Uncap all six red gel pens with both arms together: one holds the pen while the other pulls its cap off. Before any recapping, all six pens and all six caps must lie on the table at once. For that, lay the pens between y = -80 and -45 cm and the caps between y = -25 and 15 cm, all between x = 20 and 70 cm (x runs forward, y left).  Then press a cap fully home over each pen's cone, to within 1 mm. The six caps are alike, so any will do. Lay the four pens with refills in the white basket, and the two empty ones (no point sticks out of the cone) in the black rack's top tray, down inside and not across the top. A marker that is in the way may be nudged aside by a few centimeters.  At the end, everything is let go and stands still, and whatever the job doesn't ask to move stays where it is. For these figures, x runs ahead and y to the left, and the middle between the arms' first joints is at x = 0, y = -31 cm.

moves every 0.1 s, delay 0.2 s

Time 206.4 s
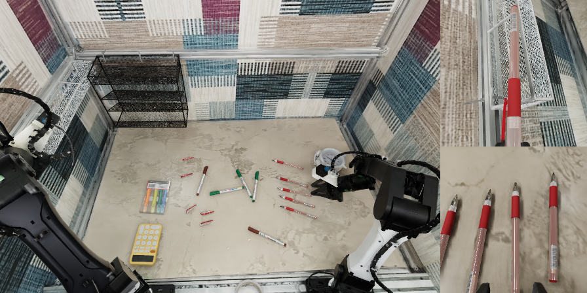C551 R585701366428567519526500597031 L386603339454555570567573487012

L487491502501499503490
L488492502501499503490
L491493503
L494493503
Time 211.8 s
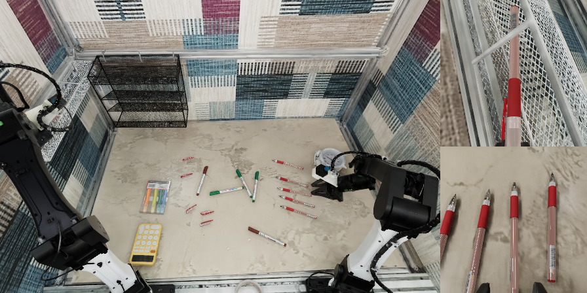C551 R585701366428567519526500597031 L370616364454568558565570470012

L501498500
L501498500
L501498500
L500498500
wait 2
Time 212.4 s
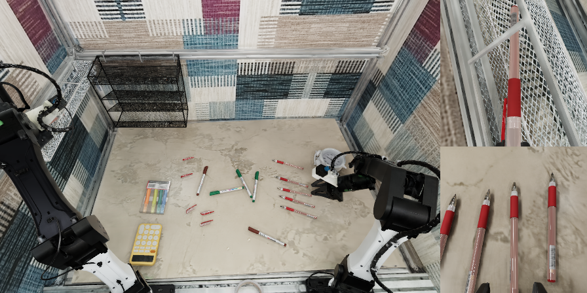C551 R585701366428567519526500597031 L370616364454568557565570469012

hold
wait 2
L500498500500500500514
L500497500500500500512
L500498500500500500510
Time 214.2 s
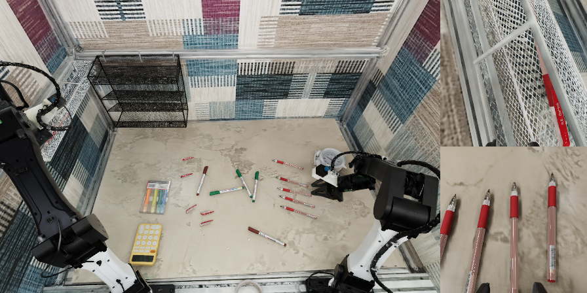C551 R585701366428567519526500597031 L370614364454567558564570470024

L503488495507498500500
L512477489513497500500
L521463484520497501500
L535463485519502500500
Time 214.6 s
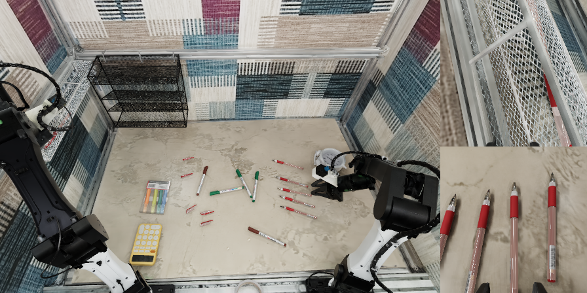C551 R585701366428567519526500597031 L371616364454568558566569471024

L543468489517506500500
L547481496512509499500
L534493501507508498500
L533499501505508497500
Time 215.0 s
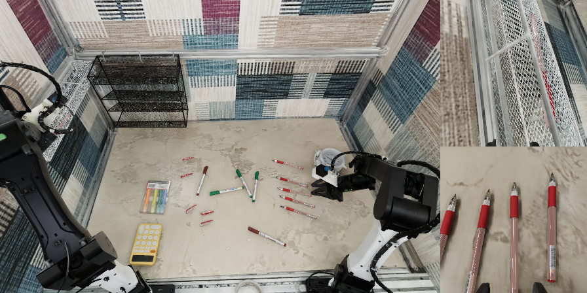C551 R585701366428567519526500597031 L383607358456559568565573479024

L535500499505509497500
L545502497505511496500
L535495496506508498500
L532500495505508497500
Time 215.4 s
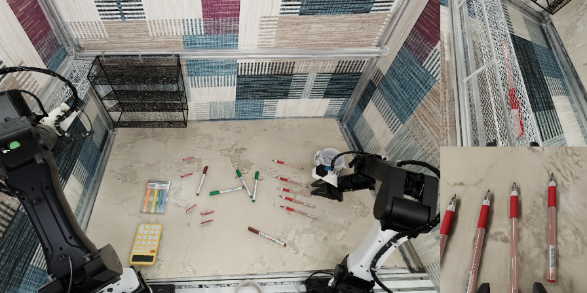C551 R585701366428567519526500597031 L393611359465561571566570473024

L532510496503509496500
L537521496501511493500
L529513498502509495500
L525513497502509495500
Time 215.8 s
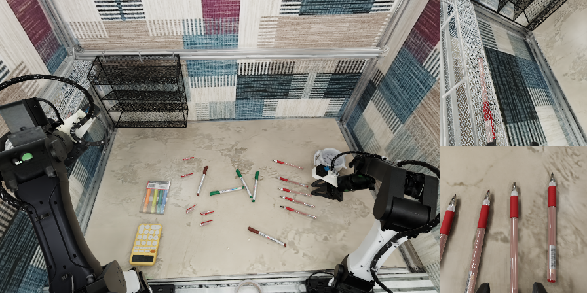C551 R585701366428567519526500597031 L404615357475563574566567466024

L525517498502509494500
L530528497499511492500
L524519498500509494500
L524518498501509493500
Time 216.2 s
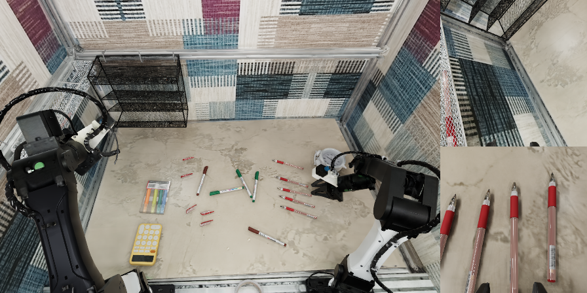C551 R585701366428567519526500597031 L411624356485567573567561458024

L525520498501510493500
L531528496499512491500
L524519498501510493500
L524519498501510493500
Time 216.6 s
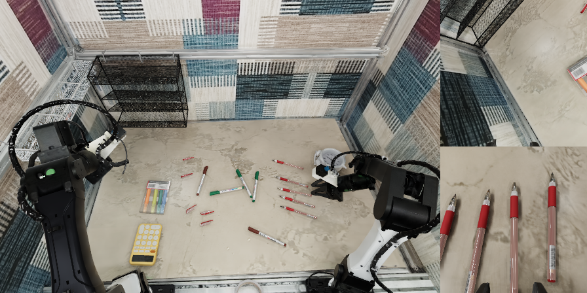C551 R585701366428567519526500597031 L418633355496571570568554450024

L526521498501511493500
L531528497499513492500
L525519498500510494500
L525520498500510494500
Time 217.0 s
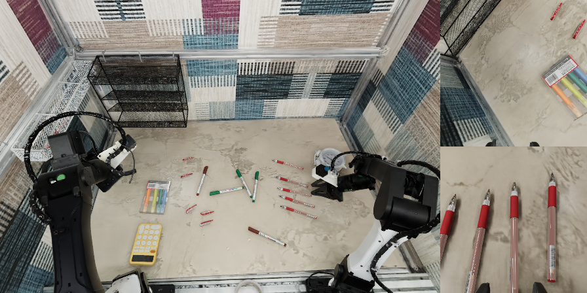C551 R585701366428567519526500597031 L425642354508574567567546441024

L526521498501511493500
L530529496499512491500
L524521497500510493500
L525520497501510493500
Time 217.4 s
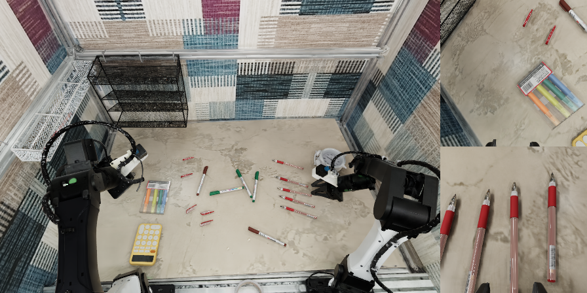C551 R585701366428567519526500597031 L432652353519576562564538433024

L526521497501511492500
L531529496499513491500
L524521497500510493500
L525521498500511492500
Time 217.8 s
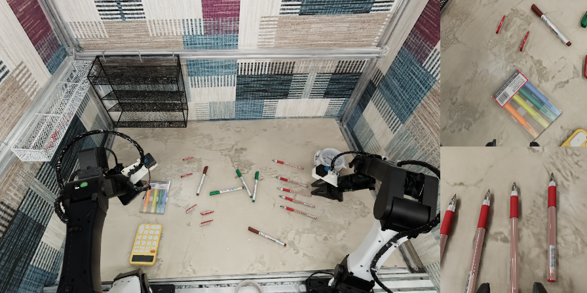C551 R585701366428567519526500597031 L439661351529577556560530426024

L526523498500511492500
L531531496498513490500
L525524497499511492500
L524523498499510492500
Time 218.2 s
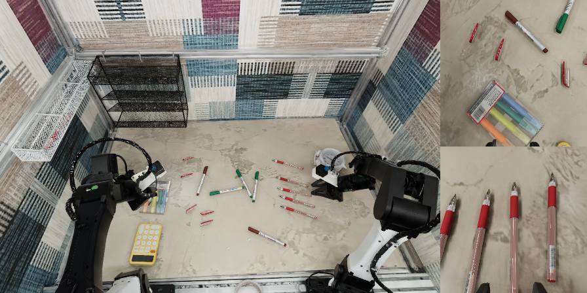C551 R585701366428567519526500597031 L446670350540577550555523420024

L526524498500511491500
L531532496498513490500
L524525496498510491500
L524522497499510491500
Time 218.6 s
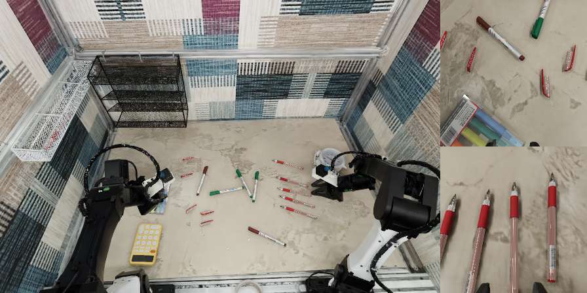C551 R585701366428567519526500597031 L452680349549577542549515414024

L526522497500511490500
L530529495498513489500
L525524494498510491500
L522518496500509491500
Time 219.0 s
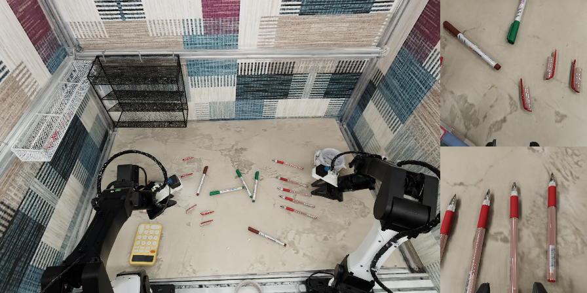C551 R585701366428567519526500597031 L459690348558575533542507410024

L520512498502508492500
L519513497501508492500
L517513495500507493500
L514510495500506493500
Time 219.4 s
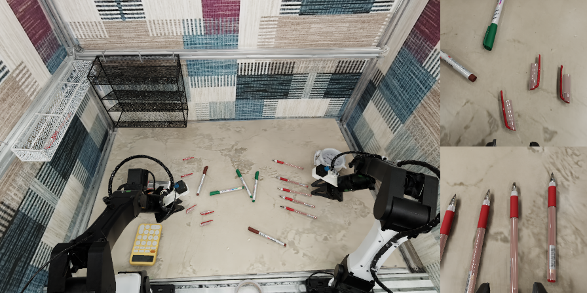C551 R585701366428567519526500597031 L464696348563573527536503407024

L513507495500506494500
L512506495500505494500
L511506493500505495500
L511507492500505495500
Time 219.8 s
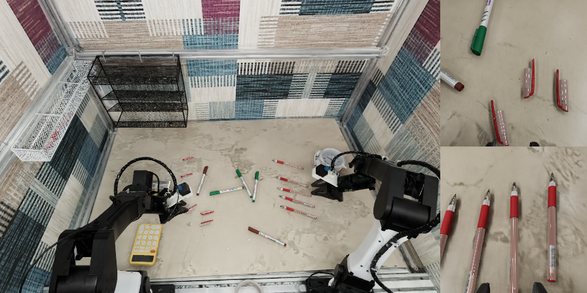C551 R585701366428567519526500597031 L467700348566571524533501406024

L510507492499505495500
L509505493499504495500
L507502493500504495500
L506500493500503496500
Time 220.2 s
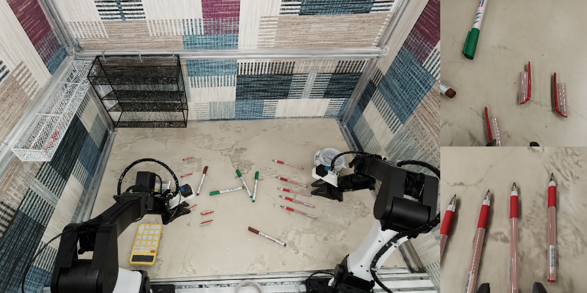C551 R585701366428567519526500597031 L469702348568570522531500405024

L506500492500503496500
L505500492499503497500
L505501492499503497500
L504500493499503497500
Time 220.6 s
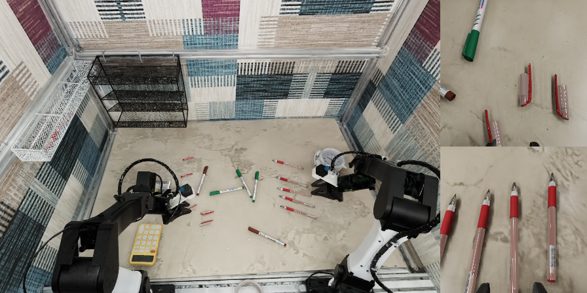C551 R585701366428567519526500597031 L469702348569569522530500405024

L503500494
L502500497
L501500498
L500501498
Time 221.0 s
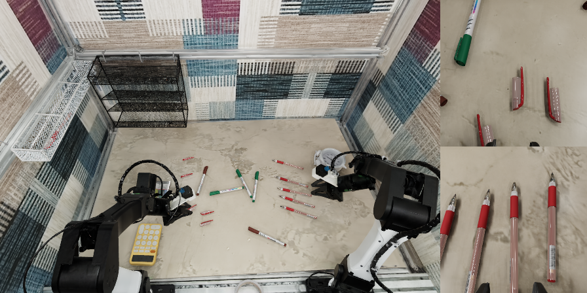C551 R585701366428567519526500597031 L470702347571567520528499404024

L499501498
hold
hold
hold
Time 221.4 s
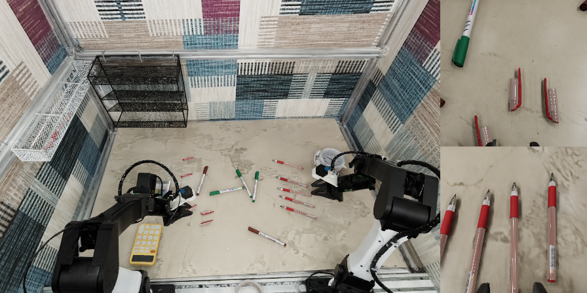C551 R585701366428567519526500597031 L470702346572567520528499404024

hold
hold
R487507504 L512507504500499501506
R477513507 L523513507501499501506
R470517508 L530517509
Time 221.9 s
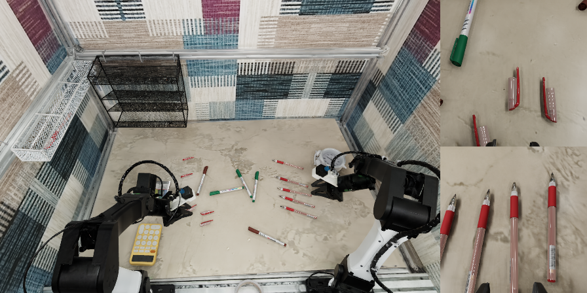C551 R585701366429567520526499597031 L471702346572567519527498404026

R476515507 L520512514502496501500
R485515508 L513510519504493501500
R490515508 L509510520504493501500
R490517506 L509511516504494501500
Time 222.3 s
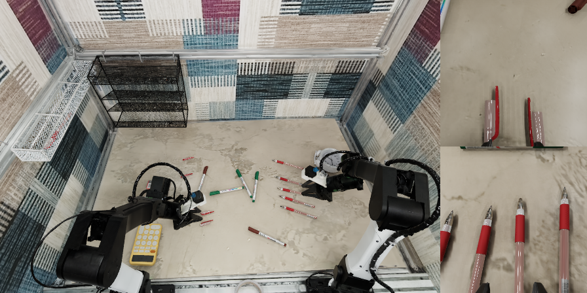C551 R576705368428567518524499597031 L480707345573567515524496403029

R490517504 L507510515503495502500
R492513504 L505506514504496501500
R495512503 L502505514504496501500
R497512501 L500506512504496501500
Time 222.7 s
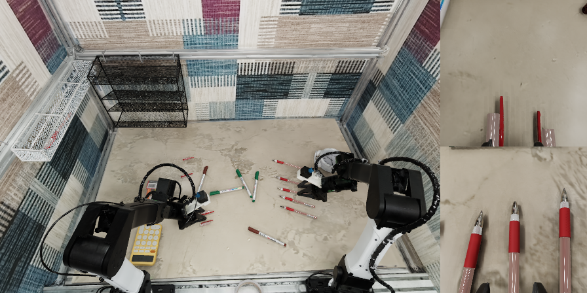C551 R574709369428567519525500597031 L483711347572567516526495403029

R498514499 L500508510504496502500
R498514498 L499509509503497502500
R498512499 L499507509503497502500
R498509499 L499504509503497502500
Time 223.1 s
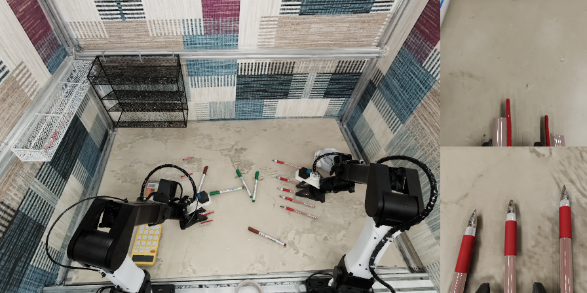C551 R573711370428567519526499597031 L483714347572567517526496404029

R498506499 L499502508503497502500
R498505498 L498502507503497502500
R498505498 L498502507502497502500
R497505498 L498502506502497502500
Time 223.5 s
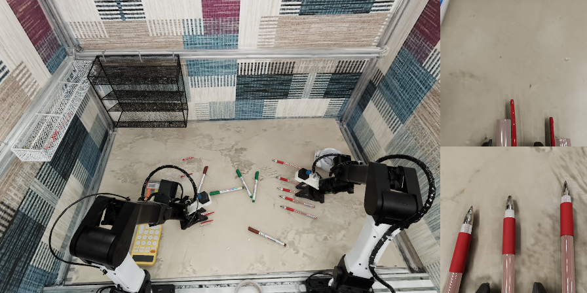C551 R573712370429567520526499597031 L483714348572567518526497404029

R498505498 L498501505501497502500
R498503499 L498501504
L499501502
L499501501
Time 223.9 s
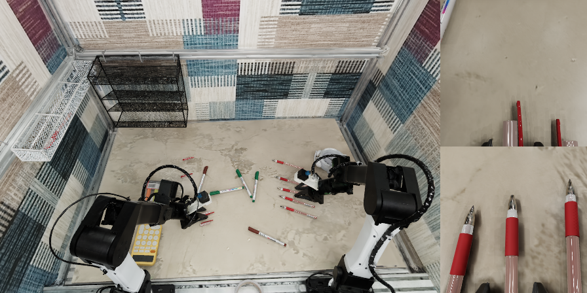C551 R573713370428567520526500597031 L483714349571567520528499404029

hold
hold
hold
hold
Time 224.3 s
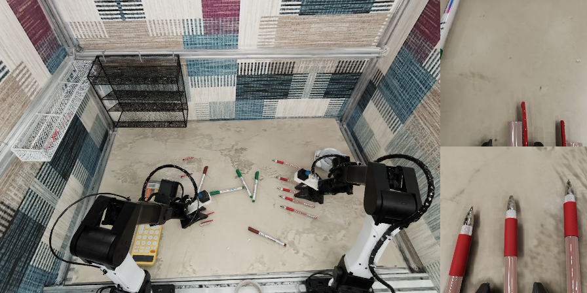C551 R573713370428567520526500596031 L483714350571567521529499404029

hold
hold
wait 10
R500499499499499500469 L500499499500501500471
R500497499499499500469 L500497499500501500471
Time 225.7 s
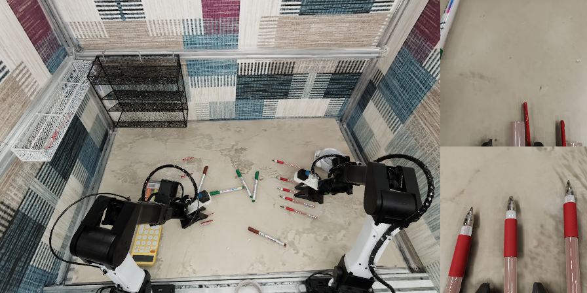C551 R573713370428567520526499597031 L483714350571567521529499404029

R501496500500500499487 L500495498499501499487
R502494501500500499493 L500494498499501499487
R502492501500500499493 L501492498500501499487
R502491501500500499493 L501491499
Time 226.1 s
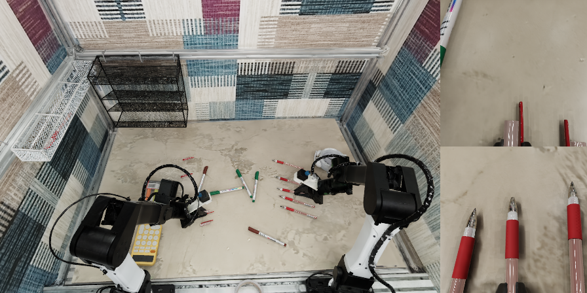C551 R572713369428567519526500597008 L483714350570568521530499405014

R502488501 L501489500
R502485501 L502486502
R502468501 L503470504503501498490
R502451503 L504454506504502497490
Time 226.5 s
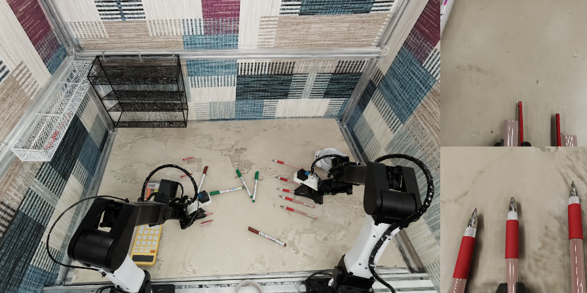C551 R572713369428567518526501597008 L482714348569570519530497405014

R489447510503499500493 L504450519509504497490
R476449517505498501493 L504456529513507497490
R468460516503498501493 L502470529513508498490
R465471517501499502493 L501481530514509498490
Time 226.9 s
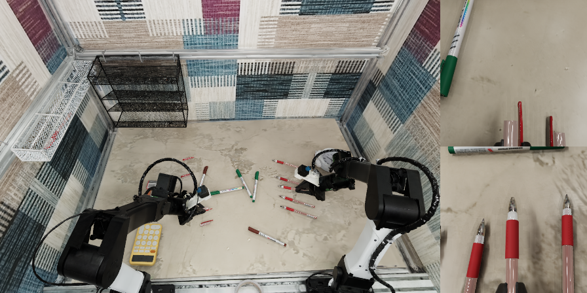C551 R569704370429568516523501597008 L482703352568570522529501404014

R466474521 L501485533515510498490
R464475526503501502493 L502485538517511497490
R473478525504502502493 L503483532516510496490
R472481527504502502493 L504482533518511495490
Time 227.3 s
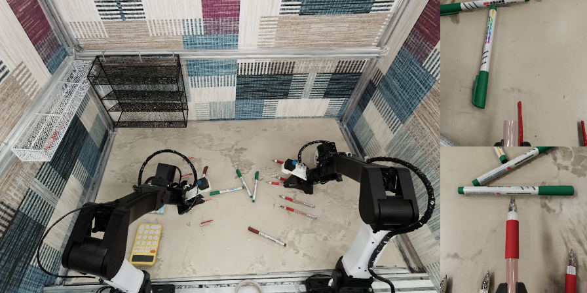C551 R557701372428569511518503598008 L481702360567570524524510403014

R470484527503502502493 L505481534519512495490
R463484529503500502493 L505480541521513495490
R469483526504500502493 L505480536519511495490
R470482526504501502493 L505479536520511495490
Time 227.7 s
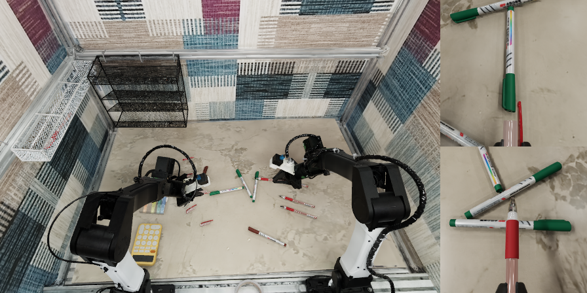C551 R546700377428569509516504599008 L480702368568569525517519403014

R469482527504501502493 L505480537521512495490
R462482530504501503494 L504481542522512495490
R468483525504500503493 L504481536520511495490
R469483525503501503493 L504481535520511495490
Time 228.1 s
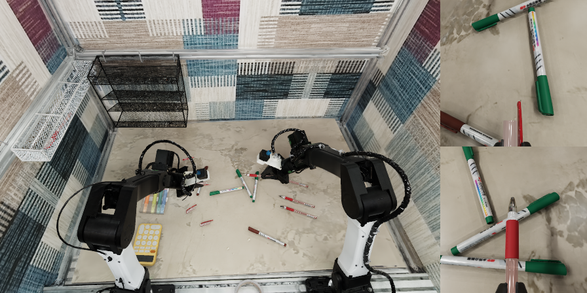C551 R535700382428569507513503599008 L479701377569567528510531405013

R468483527503501503493 L504480536521512495490
R463482529504500503493 L504481541521512495490
R468483522503500503493 L503482535519511495490
R473484519502500503493 L504482530518510495490
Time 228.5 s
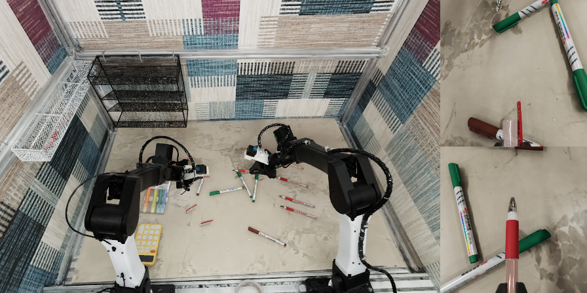C551 R524700387428569506511503599008 L479701386570564531503542409013

R479484518502501503493 L504482526517510495490
R481483519502501503493 L504482525516509495490
R482484516502501502493 L504482524515509495490
R484483514502501502493 L503482521514508495490
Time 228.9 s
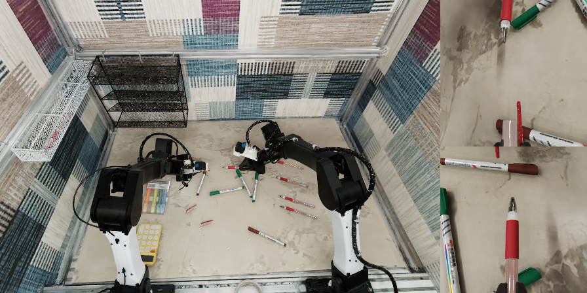C551 R516700390428569505509502600008 L479701393572562533497550413013

R487484512502501502493 L504483519513507495490
R489484511502501503493 L503484516511507495490
R491484512502501503493 L503484516511506494490
R490484512502501503493 L503484516511506494490
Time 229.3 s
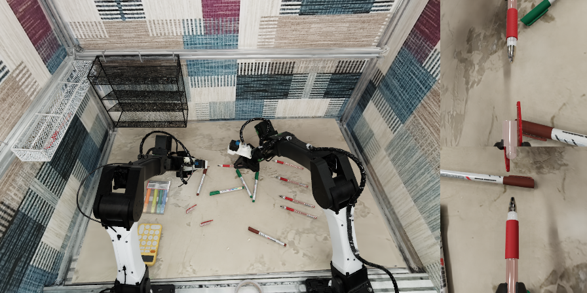C551 R512700392428570504508502600008 L479700396572560534494555416014

R490484512502500503493 L503485515510506494490
R491483510503500503493 L504484514510506495490
R494484509502501503493 L504483512509505495490
R497484508502501503493 L503484509508505494490
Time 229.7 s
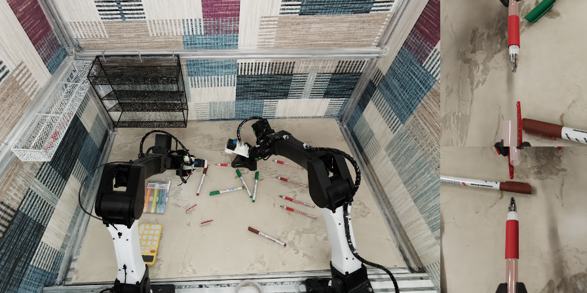C551 R509700393428570504508503600008 L478700398573559535492557418014

R498483509503501503493 L503485508508505494490
R498483509503501503493 L503485508507504494490
R498483509503501503493 L503485508507504495490
R498485508503501503493 L503486507506504495490
